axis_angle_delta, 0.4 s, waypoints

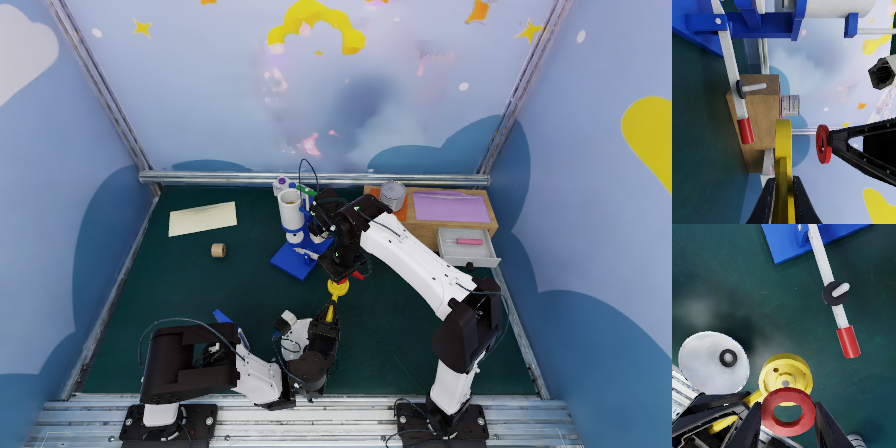R 274 -71 208, 12 12 -99, 62 -78 -2, 39. L 214 -54 154, 97 -23 0, 0 0 100, 13. Camera -131 -47 880, 63 -2 -77, -1 -100 2

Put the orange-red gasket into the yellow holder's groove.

right position: -0.1 -0.3 -1.5; rotation: -0.86 -0.06 -0.51 1.0; gripper: 3.4
left position: 0.0 0.0 0.0; gripper: 0.0
